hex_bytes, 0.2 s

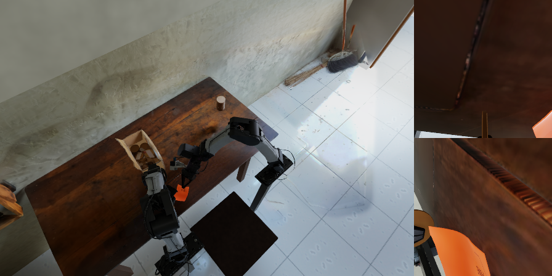R -120 1135 439, -42 59 -69, 28 81 51, 0. L -170 1114 336, 23 96 -17, 57 1 82, 2. Camera 1147, 0 84 54, 100 0 0

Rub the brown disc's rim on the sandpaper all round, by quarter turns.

8008008007FD7FE803FFF7C280C8147F593281BFFF
